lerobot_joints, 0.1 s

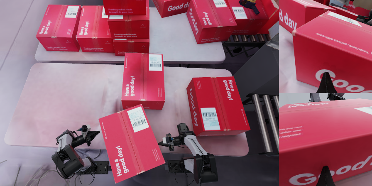R joints 4 76 28 -50 -75 -95, 133 -134 129, -12 96 -26, 99 10 -6, 0. L joints 37 86 36 -68 73 103, 213 268 138, 46 -85 -26, -81 -52 27, 0. Camera -17 0 1248, 42 -1 -91, -1 -100 1
{"right_j1.pos": 4.5, "right_j2.pos": 75.8, "right_j3.pos": 27.5, "right_j4.pos": -49.9, "right_j5.pos": -74.6, "right_j6.pos": -94.9, "right_grip.pos": 0, "left_j1.pos": 36.9, "left_j2.pos": 86.1, "left_j3.pos": 35.7, "left_j4.pos": -68.2, "left_j5.pos": 73.3, "left_j6.pos": 103.5, "left_grip.pos": 0}

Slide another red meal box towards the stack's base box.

{"right_j1.pos": 7.4, "right_j2.pos": 76.0, "right_j3.pos": 26.6, "right_j4.pos": -50.4, "right_j5.pos": -77.3, "right_j6.pos": -95.5, "right_grip.pos": 0, "left_j1.pos": 36.9, "left_j2.pos": 86.1, "left_j3.pos": 35.7, "left_j4.pos": -68.2, "left_j5.pos": 73.3, "left_j6.pos": 103.5, "left_grip.pos": 0}
